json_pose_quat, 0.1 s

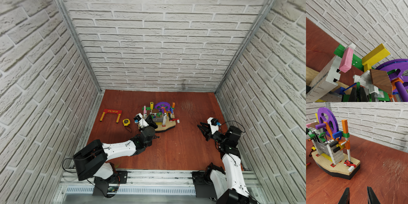R 266 -257 209, 75 63 -22, 64 -77 0, 25. L 321 71 210, 99 -5 -13, 5 -74 67, 4. Camera -107 56 915, 62 -1 -79, 1 -100 2
{"right": {"position": [0.266, -0.257, 0.209], "rotation": [0.214, -0.734, -0.267, -0.586], "gripper": 0.025}, "left": {"position": [0.321, 0.071, 0.210], "rotation": [0.258, 0.707, 0.254, 0.608], "gripper": 0.004}}

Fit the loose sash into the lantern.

{"left": {"position": [0.324, 0.071, 0.211], "rotation": [0.260, 0.706, 0.253, 0.608], "gripper": 0.000}}
